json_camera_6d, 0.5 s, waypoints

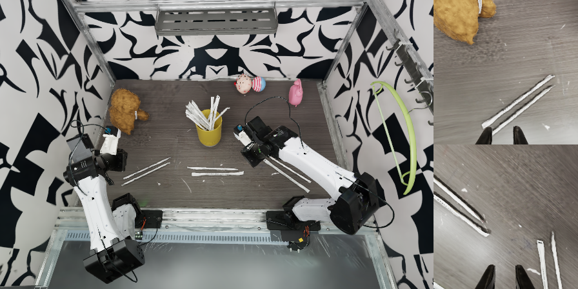R 133 41 872, -14 21 97, 76 -61 24, 19. L -346 41 838, 11 -15 98, 99 11 -9, 20. Camera 917, -2 -50 -86
{"right": {"position": [0.133, 0.041, 0.872], "rotation": [-0.639, -0.766, 0.073, 0.757, -0.609, 0.236], "gripper": 0.019}, "left": {"position": [-0.346, 0.041, 0.838], "rotation": [0.095, -0.982, -0.163, 0.990, 0.111, -0.092], "gripper": 0.020}}

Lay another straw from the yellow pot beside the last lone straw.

{"right": {"position": [0.226, 0.018, 0.844], "rotation": [-0.305, -0.949, -0.076, 0.946, -0.311, 0.092], "gripper": 0.020}, "left": {"position": [-0.346, 0.041, 0.838], "rotation": [0.094, -0.982, -0.165, 0.989, 0.111, -0.094], "gripper": 0.021}}
